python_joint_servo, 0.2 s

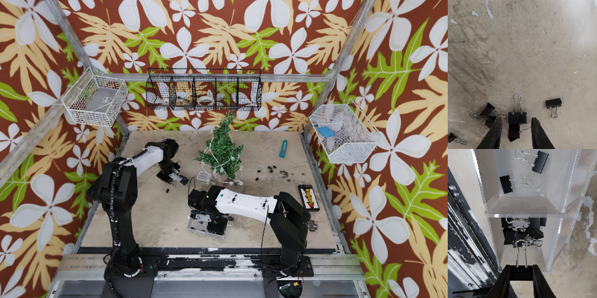R joints 63 102 75 -68 2 -14, 138 -40 78, -3 -9 -100, 98 -21 -1, 24. L joints -13 118 88 -60 0 107, 377 210 40, 0 0 -100, -84 54 0, 28. Camera -116 -51 891, 64 0 -77, 0 -100 0
right.servo_j([1.099, 1.782, 1.303, -1.181, 0.032, -0.247])
right.gripper.move(0.024)
left.servo_j([-0.235, 2.060, 1.544, -1.046, 0.002, 1.866])
left.gripper.move(0.028)

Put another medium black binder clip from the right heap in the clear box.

right.servo_j([1.099, 1.797, 1.249, -1.111, 0.042, -0.264])
right.gripper.move(0.013)
left.servo_j([-0.239, 2.085, 1.506, -0.989, -0.001, 1.859])
